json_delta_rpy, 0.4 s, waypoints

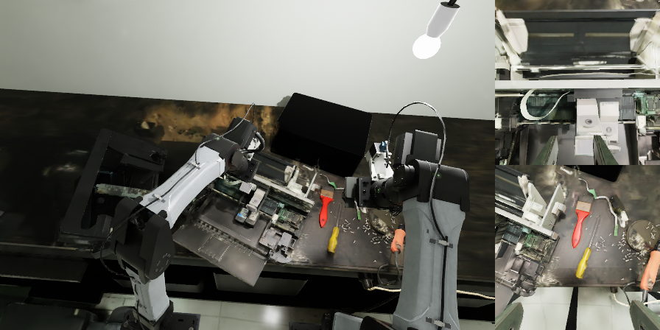R 270 -269 306, 46 2 -89, 0 -100 -2, 92. L 409 30 197, 46 -21 -86, -42 -91 0, 31. Camera -88 11 827, 64 2 -77, 6 -100 3

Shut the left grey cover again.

{"right": {"position": {"x": 0.1, "y": 0.0, "z": 0.1}}, "left": {"position": {"x": 5.9, "y": -1.6, "z": -37.8}, "rotation": {"roll": 0.4, "pitch": 1.1, "yaw": 0.5}, "grip": 0.33}}
